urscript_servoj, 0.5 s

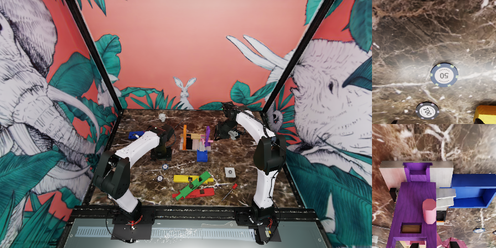R joints 16 118 106 -70 -21 110, 394 -128 133, 2 39 -92, -100 5 -1, 26. L joints -26 93 70 -66 -3 -28, 257 182 97, 1 3 -100, 3 -100 -3, 63. Camera -129 56 874, 64 -1 -77, 1 -100 1
servoj([0.2861, 2.0552, 1.8423, -1.2180, -0.3681, 1.9206]) # right
rq_move(188) # right
servoj([-0.4540, 1.6255, 1.2202, -1.1588, -0.0503, -0.4914]) # left
rq_move(90) # left

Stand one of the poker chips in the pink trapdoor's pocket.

rq_move(189) # right
servoj([-0.4525, 1.6069, 1.2210, -1.1838, -0.0234, -0.4898]) # left
rq_move(88) # left
